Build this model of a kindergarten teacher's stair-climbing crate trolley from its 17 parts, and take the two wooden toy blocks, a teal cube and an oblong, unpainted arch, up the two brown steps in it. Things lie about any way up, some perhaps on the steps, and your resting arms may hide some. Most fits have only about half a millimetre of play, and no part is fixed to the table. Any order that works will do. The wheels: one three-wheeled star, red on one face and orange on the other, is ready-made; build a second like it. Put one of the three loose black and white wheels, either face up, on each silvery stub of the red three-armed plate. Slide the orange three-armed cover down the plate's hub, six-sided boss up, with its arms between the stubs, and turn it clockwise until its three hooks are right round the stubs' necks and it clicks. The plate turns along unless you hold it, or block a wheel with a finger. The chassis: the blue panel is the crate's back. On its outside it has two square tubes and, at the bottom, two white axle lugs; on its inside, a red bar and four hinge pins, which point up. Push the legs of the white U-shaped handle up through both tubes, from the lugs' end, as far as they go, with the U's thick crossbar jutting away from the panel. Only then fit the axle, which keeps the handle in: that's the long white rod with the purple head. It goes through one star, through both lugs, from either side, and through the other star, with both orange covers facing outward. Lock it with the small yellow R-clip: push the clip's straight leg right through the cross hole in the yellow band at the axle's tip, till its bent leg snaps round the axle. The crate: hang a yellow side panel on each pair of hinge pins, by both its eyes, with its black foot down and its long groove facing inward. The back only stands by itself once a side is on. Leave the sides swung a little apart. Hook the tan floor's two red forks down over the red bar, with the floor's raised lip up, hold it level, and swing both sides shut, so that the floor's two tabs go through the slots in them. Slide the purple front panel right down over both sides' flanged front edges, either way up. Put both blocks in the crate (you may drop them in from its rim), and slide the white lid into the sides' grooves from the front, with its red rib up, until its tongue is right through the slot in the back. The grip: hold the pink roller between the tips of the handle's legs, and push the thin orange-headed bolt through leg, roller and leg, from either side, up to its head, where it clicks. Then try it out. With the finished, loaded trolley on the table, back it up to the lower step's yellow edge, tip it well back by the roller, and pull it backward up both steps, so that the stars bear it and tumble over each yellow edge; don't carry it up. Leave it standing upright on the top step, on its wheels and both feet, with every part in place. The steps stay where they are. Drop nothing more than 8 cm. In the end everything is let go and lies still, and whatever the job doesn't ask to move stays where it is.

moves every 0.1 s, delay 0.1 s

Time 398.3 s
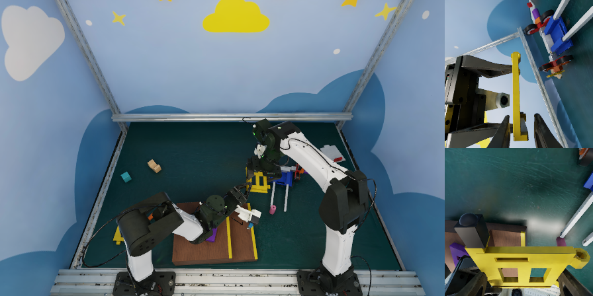C551 R527688363475597494597525503077 L520687358570504571474594520021

hold
hold
hold
L500500499500500500484
L500501499500500500484
L499503500499500501489
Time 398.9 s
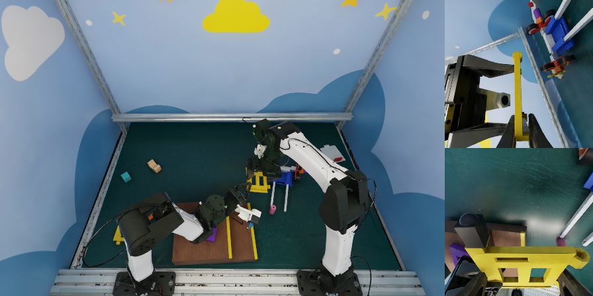C551 R527688363475597494597525503077 L520687358570504571474594521012

L499503499499500501489
L499503499499500501489
L499503499
L499502500
L499503500
L499502499
L499502499
L499503499
L499503500
L499502500
L499503499
L500502499
R500500500500500501516 L499502500
R500500500500500501516 L499502500
R500501500500500500515 L500502499
L500495500
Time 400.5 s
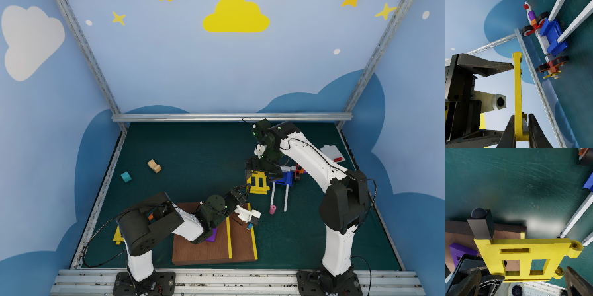C551 R527688363475597494597525503091 L520690358570508571471594518012

L501489501503500496490
L501488500503500496490
R502497500 L501488500503500496490
R503494501 L501488500503500496490
R504489502 L501489500503500496490
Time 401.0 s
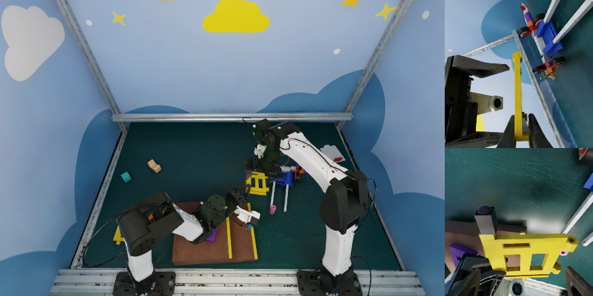C551 R527688363475597494597525503091 L520690358570509571471594518012

R504485502 L500492500502500497490
R506481502 L500494500
R508482501 L500498500
R508488500
R507496499
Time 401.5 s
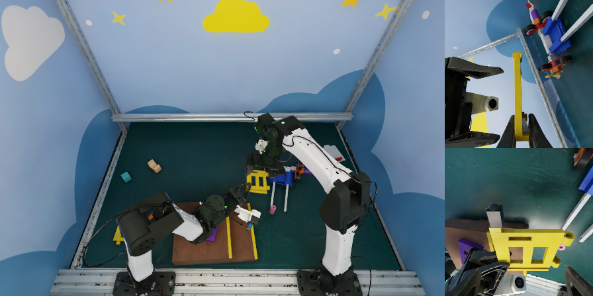C551 R527680364474596497596526504091 L520688358570505571473594520012

R505503498497500498500
R504504500497500499500
R503504501
R503504501
R502503502
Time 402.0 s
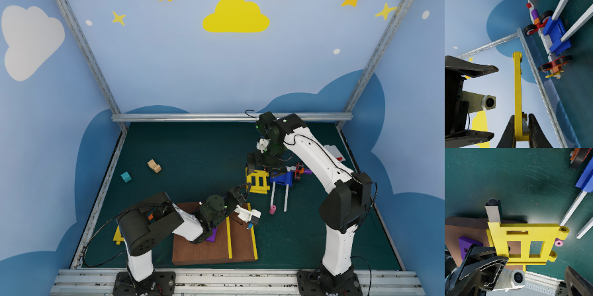C551 R528680363475597495597525503091 L520688358570505571473594520012

hold
hold
hold
hold
hold
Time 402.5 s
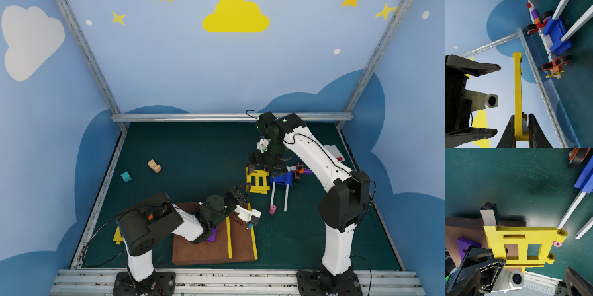C551 R529680363475597494597525503091 L520688358570505571474594520012

hold
R503500503505500499500
R506500506511499498500
R511499510517499496500
R515494514523499495500
R517487518529500495500
R517485521531500495500
R518486521532501494500
